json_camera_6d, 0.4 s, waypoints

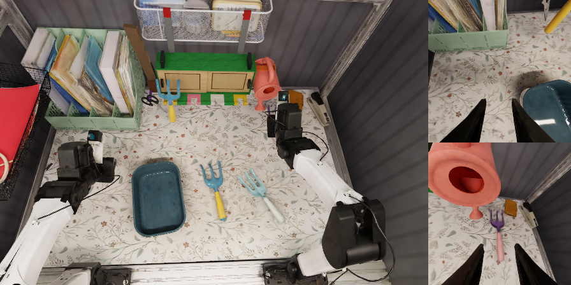R 236 -86 875, 17 -45 88, 98 -3 -21, 47. L -343 62 804, -1 -22 98, 100 7 2, 44. Camera 908, 5 -46 -89
{"right": {"position": [0.236, -0.086, 0.875], "rotation": [-0.122, -0.893, -0.434, 0.978, -0.032, -0.208], "gripper": 0.047}, "left": {"position": [-0.343, 0.062, 0.804], "rotation": [0.077, -0.974, -0.215, 0.997, 0.074, 0.022], "gripper": 0.044}}

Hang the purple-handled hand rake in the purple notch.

{"right": {"position": [0.281, -0.020, 0.934], "rotation": [-0.030, -0.997, 0.069, 1.000, -0.030, 0.008], "gripper": 0.047}, "left": {"position": [-0.343, 0.063, 0.804], "rotation": [0.076, -0.974, -0.213, 0.997, 0.073, 0.022], "gripper": 0.044}}
